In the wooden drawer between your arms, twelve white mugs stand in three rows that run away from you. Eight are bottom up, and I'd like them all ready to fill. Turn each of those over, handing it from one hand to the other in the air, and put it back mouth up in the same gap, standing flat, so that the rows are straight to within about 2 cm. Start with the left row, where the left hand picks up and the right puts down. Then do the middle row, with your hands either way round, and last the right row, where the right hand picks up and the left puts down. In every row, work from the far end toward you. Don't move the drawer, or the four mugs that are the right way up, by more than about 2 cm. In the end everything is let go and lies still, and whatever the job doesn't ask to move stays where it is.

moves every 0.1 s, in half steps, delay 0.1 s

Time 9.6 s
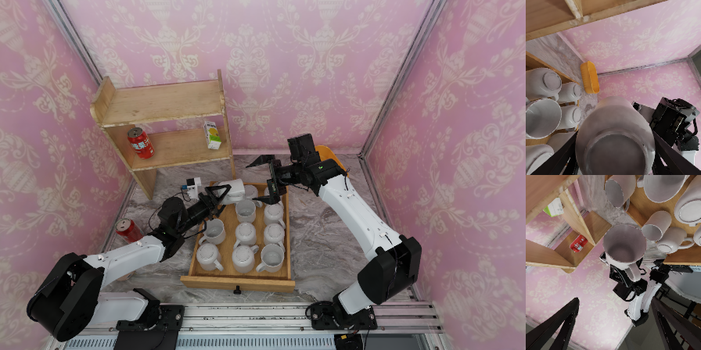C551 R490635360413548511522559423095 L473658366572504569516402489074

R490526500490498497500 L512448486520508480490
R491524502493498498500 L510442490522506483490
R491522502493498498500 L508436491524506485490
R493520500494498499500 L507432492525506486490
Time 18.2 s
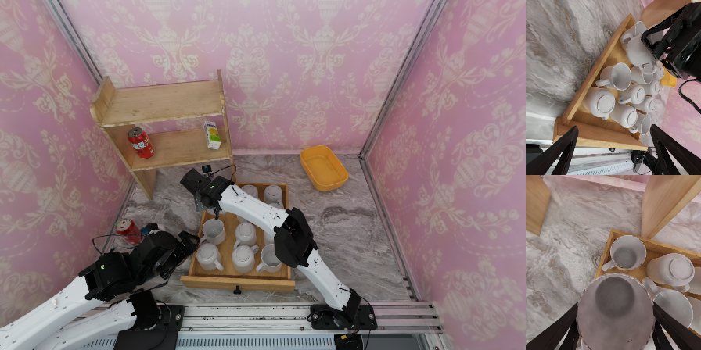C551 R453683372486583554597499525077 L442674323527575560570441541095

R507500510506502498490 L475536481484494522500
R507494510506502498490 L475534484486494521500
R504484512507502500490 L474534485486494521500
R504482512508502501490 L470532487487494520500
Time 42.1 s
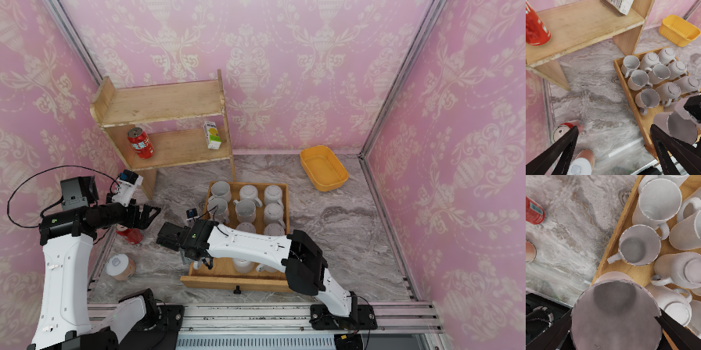C551 R450684326484591539594501535076 L411650349529569566593496464095

R518506504506504491490 L499526486485498496500
R518506504507506492490 L500528487484498495500
R517508502504504492490 L500524487485498496500
R517506502502504493490 L500520490488498497500
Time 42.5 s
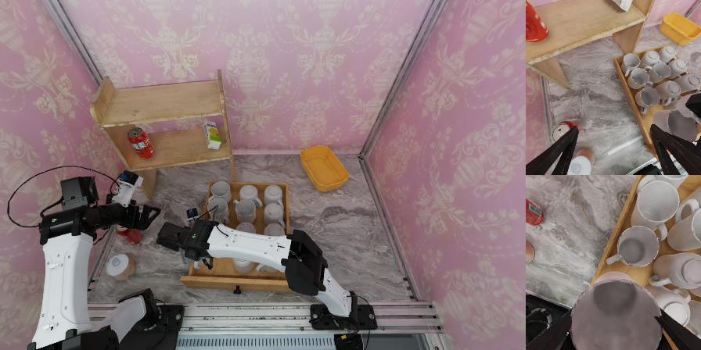C551 R451684327485590540594500534076 L411652348529571564593494465095

R511502502 L500512493493498498500
R507502500 L499508496
R504502499 L499504498
L500504500
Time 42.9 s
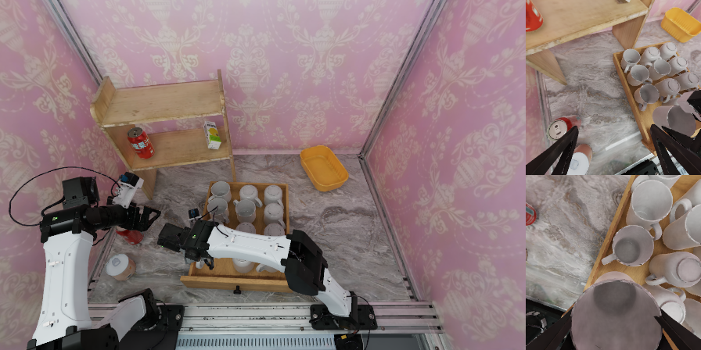C551 R452685327488590541594497533076 L411653347529573562594492466095

L502504499
hold
hold
hold
hold
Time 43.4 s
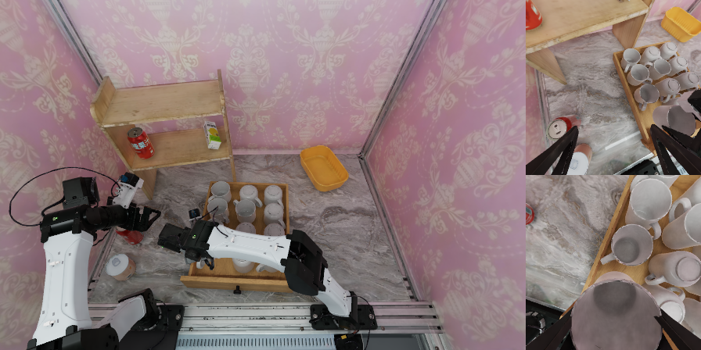C551 R453685327489590541594497533076 L411654347529573562594492466095

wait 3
R486510498498500504490
R472520499497498510490
R473544501496498508490
R477568500496498508490
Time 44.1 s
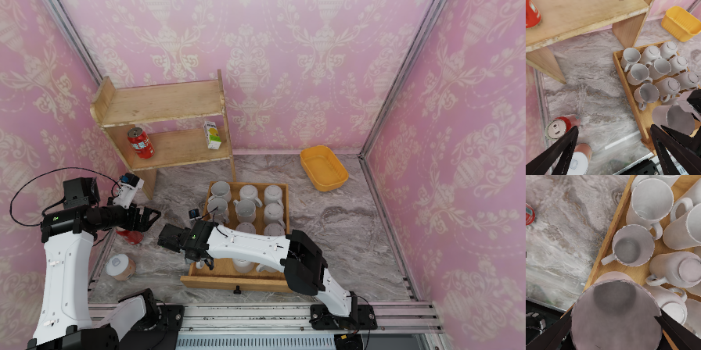C551 R452686327488590541594498533076 L411654347529573561594492466095

R486578495495498504490
R490578493496498501490
R485558496
R485544496496498505490
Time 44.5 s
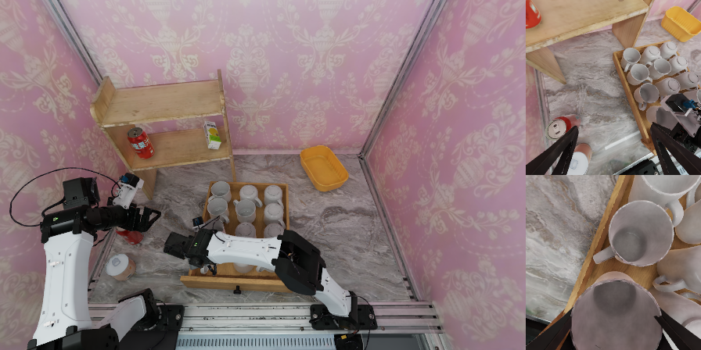C551 R453700327491591540594495533076 L411654347529573561594492466095

R487528500498500507490
R488518501499500506490
R487510500
R487506500
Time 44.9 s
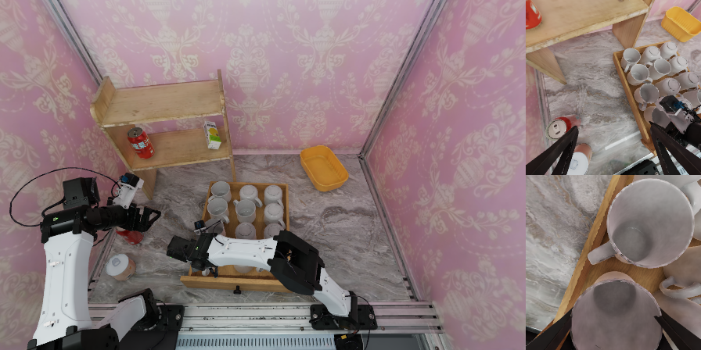C551 R453703327491591540594495533076 L411654347529573562594492466095

R490506500
R490504500
R492504499
R492504499
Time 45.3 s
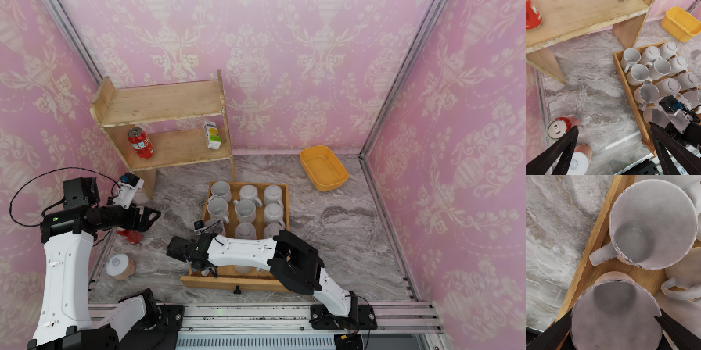C551 R453704327490591540594496533076 L411654347529573562594492466095

R494502499500500503520
R496498498498500501520
R510470500499500498515 L502498503499502496500
R527444499497502492500 L505498506500502490500
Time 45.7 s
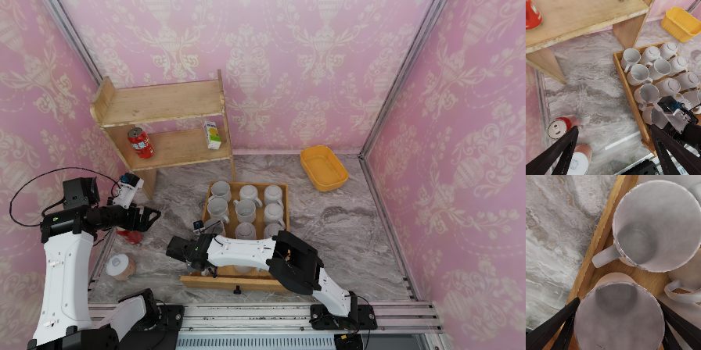C551 R452704327489591541594497533093 L411654347529573562594492466095

R533430500497502492500 L504498509499504488500
R524408502498500497500 L502500513496500485500
R517396502498498501500 L501500514495498484500
R507388502499498506500 L501496514497498482500
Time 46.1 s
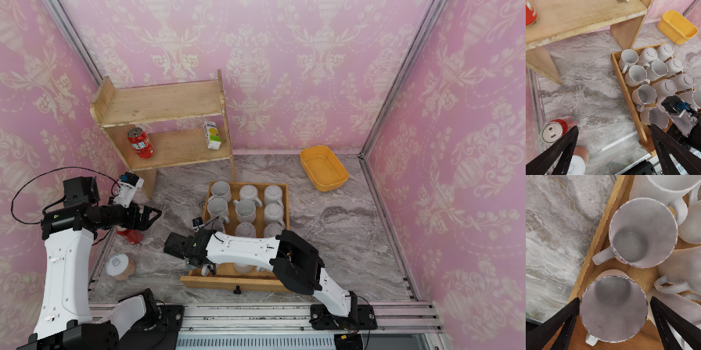C551 R453697327491591540594495533093 L411655348533573560593487466095

R520396523499500506500 L500492517500496483500
R537412545 L501488522502498483500
R547432552499502498500 L503486523505498486500
R550454563498504497500 L507494520501498484500
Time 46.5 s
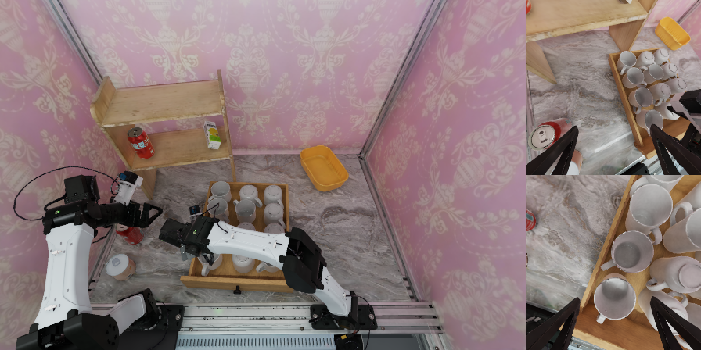C551 R452685332488590541595499531093 L411656350537571559592479467095

R550472563496502495500 L514502515497498482500
R546482568495502494500 L520510510493500480500
R535482549 L518512507494502485500
R533482550498500497500 L519510505494500485500
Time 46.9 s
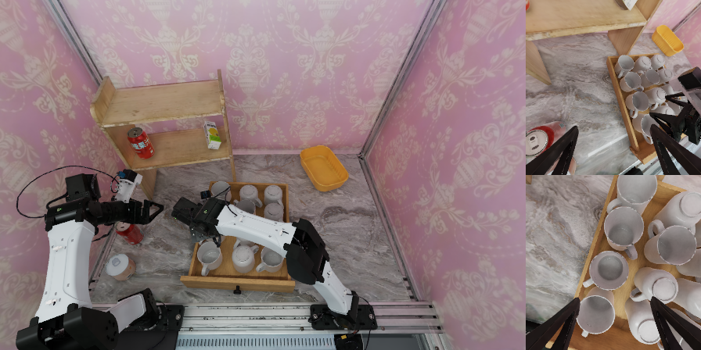C551 R459681346491591541597498525093 L412656352541569559591472470095

R535492553496502495500 L520506507494500485500
R541496564495504496500 L523504507494500482500
R534498555495502496500 L518504507495500486500
R534506557496502495500 L519506505494500485500
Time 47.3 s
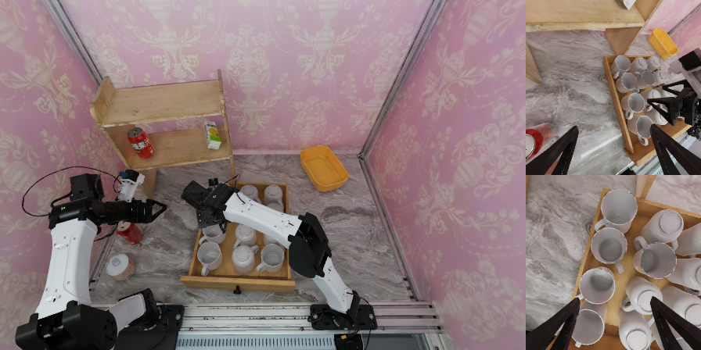C551 R463679354492590542598499521093 L414657352544568558590467471095

R528512557498500497500 L522506506494500485500
R528512569497502500500 L528506507494500482500
R523508560 L522506506494500485500
R524508565498504501500 L522504506495500484500
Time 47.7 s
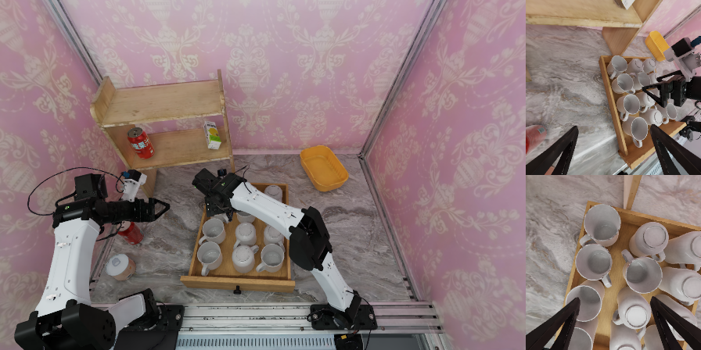C551 R468680364494591542598498517093 L417658353547567557588461473095

R526510563500502500500 L523502507495500484500
R529514571500502500500 L528504507494500482500
R526512558 L522502506495500486500
R529514561498502501500 L522502506495500486500
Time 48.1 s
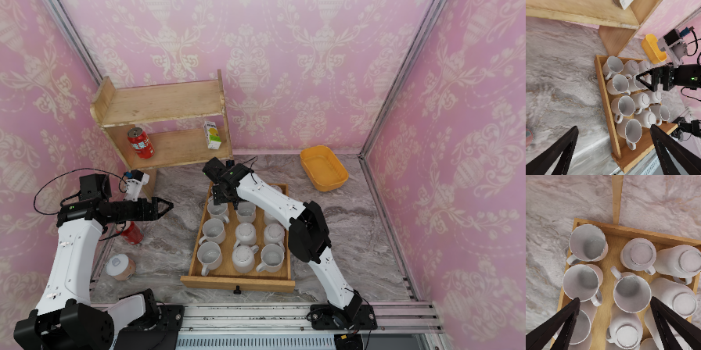C551 R474682377496590543599499512093 L420658353551565556585454475095

R527514562500500503500 L522502506494500485500
R530516573500502503500 L526504505492500483500
R525516559 L521504504495500486500
R522518556501502502500 L524504505495500486500
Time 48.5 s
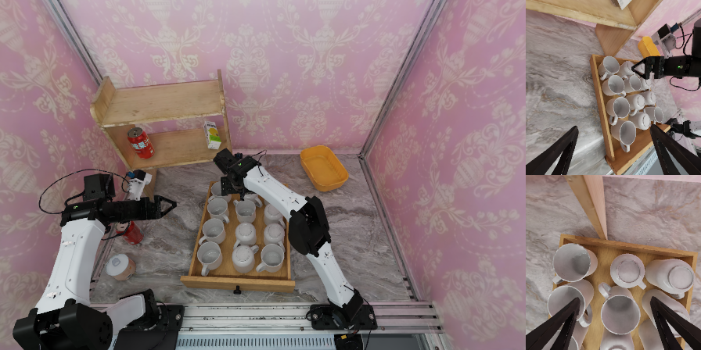C551 R479683386497590544600500508093 L423659354554563555583450477095

R519520545 L524504505495500486500
R515518546502500503500 L524502505495502486500
R514516545 L521500504495500486500
R508520527498498501500 L515498504496500488500
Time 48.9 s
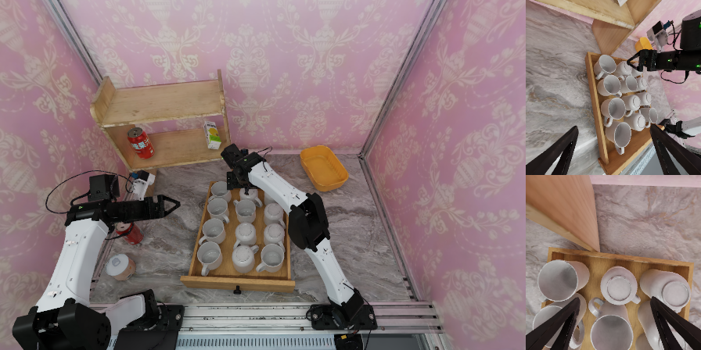C551 R483687394498589545600500505093 L426659354557562554580444479095

R502522509 L514500502496502491500
R495524496496494498500 L511500502497502492500
R496526491495494496500 L511500502498502494500
R496526488493494498500 L510500500
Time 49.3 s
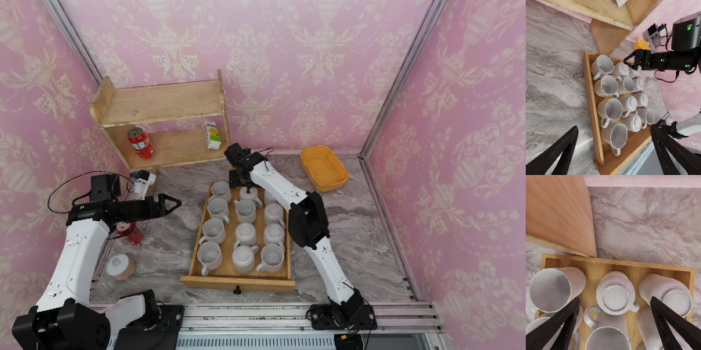C551 R484688396498589545600500504093 L427659354559561554579442480095

R499530488492494496500 L510500500
R500532487492494496500 L510500500498502497500
R499528488494494495500 L510498500
R499526488495494496500 L507500500
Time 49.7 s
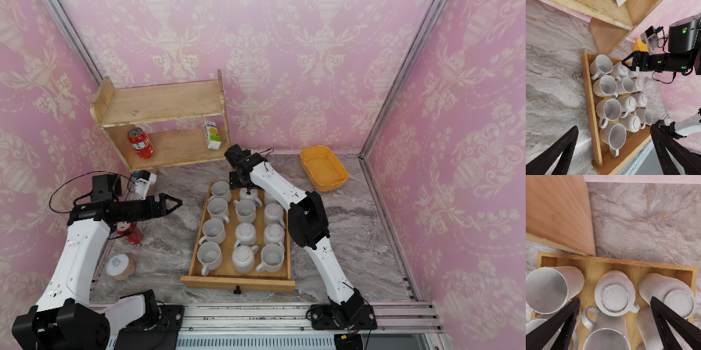C551 R484691395499590543600499505094 L428659354559560553578441481095

R497518492495494496500 L504500499
R497516492496494498500 L504500499
R497510492496496498500 L504500499
R497510492496496498500 L504500499
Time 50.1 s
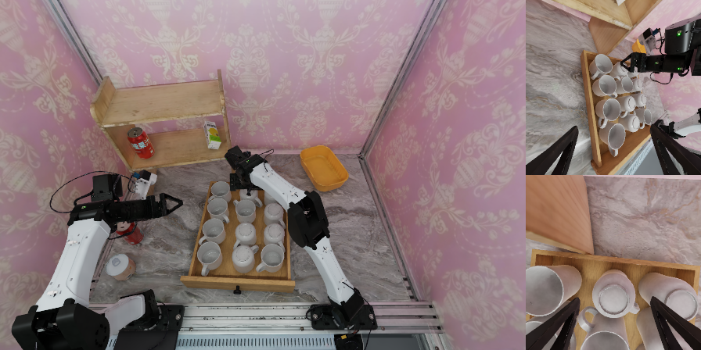C551 R484692395499590543600499505094 L428659354559560553578440481095

R497510492496496498500
R497510492
R498510494
R498508494
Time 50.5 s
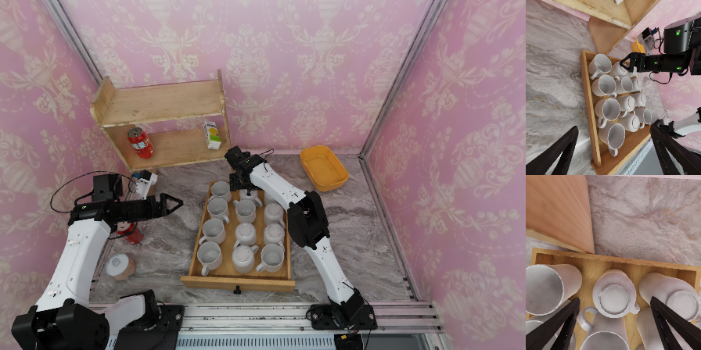C551 R484692395499591543600499506094 L428659354560560553578440480095

R501506494
R502502496
hold
hold
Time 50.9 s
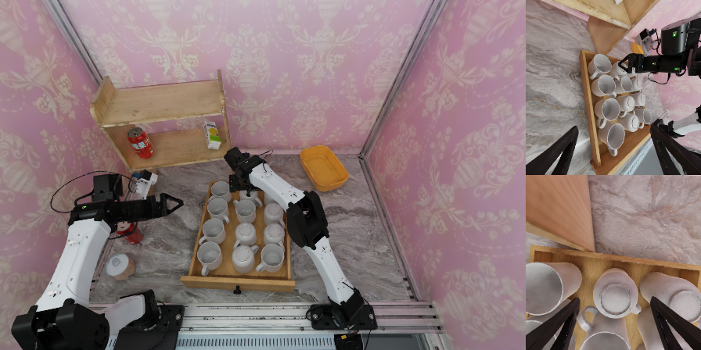C551 R484693394499591542600498507094 L428659354560560553577440480095

R498508504504500502500
R492516509508500504500
R493528510508500504500
R490524513509500506500
R491520514509500506500
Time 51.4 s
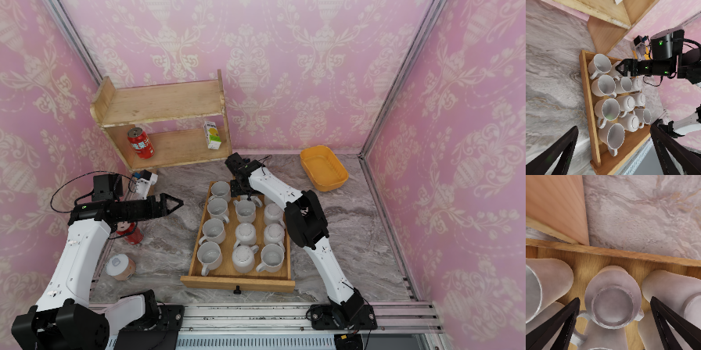C551 R485702392501592539600496507094 L428659354560560553577440480095

R492518513509500506500
R493510510508500504500
R494504509508500504500
R493492510508500504500
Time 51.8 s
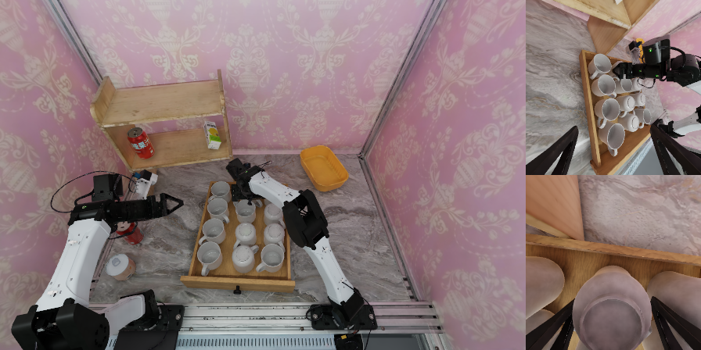C551 R485706392500592540600496507094 L428659354560560553577440480095

R496490508505500504500
R498486507
R498486507
R498486507
R498486507
R498486507504500502468
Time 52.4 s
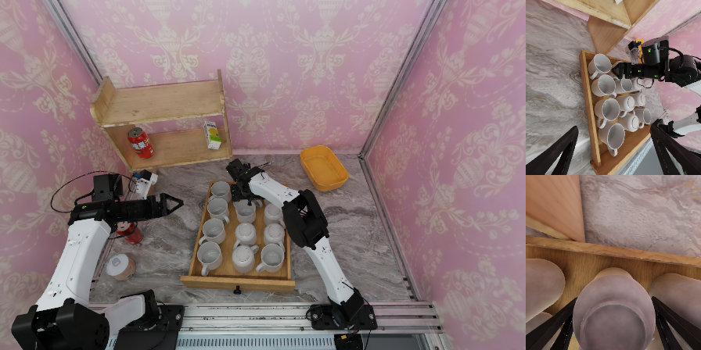C551 R484707393500592540600497507094 L428659354560560553577440480095

R498488507504500502468
R498488507504500502482
R499488506504502502487
R499488506504502502487
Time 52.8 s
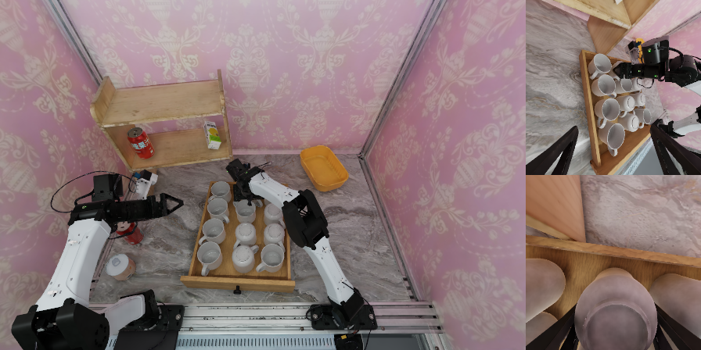C551 R484707393500592540600497508076 L428659354560560553577440480095

R499488506504502502487
R506460501503500500490 L505494504501498494500
R512432496502500499490 L511488504501498492500
R515418494499500498490 L514486505502496489500
R517412492498502497490 L520486507499496486500
R519418488492502493490 L526490508498494481500
